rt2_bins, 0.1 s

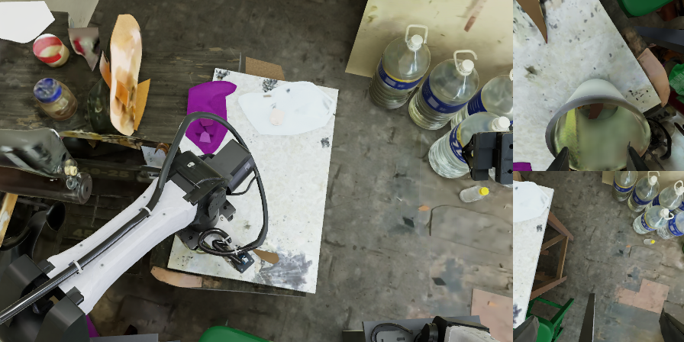R 273 -354 330, 47 -2 -88, -1 -100 1, 92. L 232 100 115, -4 8 -100, -66 75 9, 42. Camera 51 3 915, 34 -1 -94, -5 -100 -1

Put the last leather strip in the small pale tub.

0 128 128 128 128 128 128 0 122 110 123 127 127 140 139
